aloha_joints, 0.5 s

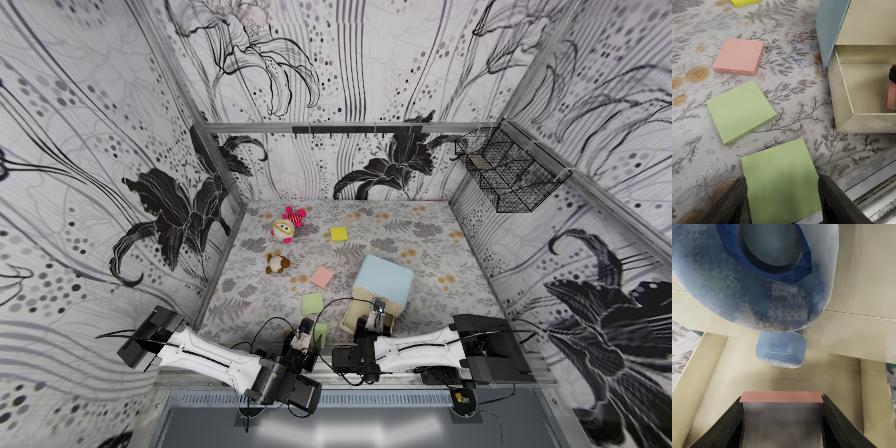R joints 88 102 56 -56 47 110, 132 -58 61, 73 -16 -66, -26 -96 -6, 54. L joints -109 54 19 -45 -52 -79, 89 139 73, 73 -34 -59, -42 -91 0, 55. Camera -55 59 799, 64 0 -77, -1 -100 0
[-1.900, 0.941, 0.332, -0.787, -0.904, -1.373, 0.60, 1.536, 1.779, 0.978, -0.970, 0.814, 1.915, 0.59]

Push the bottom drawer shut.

[-1.900, 0.941, 0.332, -0.787, -0.904, -1.373, 0.61, 1.536, 1.780, 0.978, -0.970, 0.812, 1.915, 0.73]
